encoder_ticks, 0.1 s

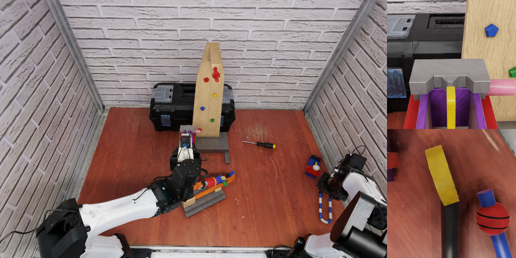R joints -35 81 46 -35 0 1, 247 -483 59, 27 -21 -94, -59 -80 0, 27. L joints -55 75 44 16 -53 -12, 317 83 252, 99 -2 -16, -2 -100 0, 42. Camera -116 65 887, 63 -1 -78, 1 -100 1
1653,2972,2576,1654,2051,2058,27,1420,2903,2550,2231,1441,1915,42

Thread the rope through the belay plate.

1660,3010,2544,1723,2051,2062,28,1420,2903,2550,2231,1441,1915,0
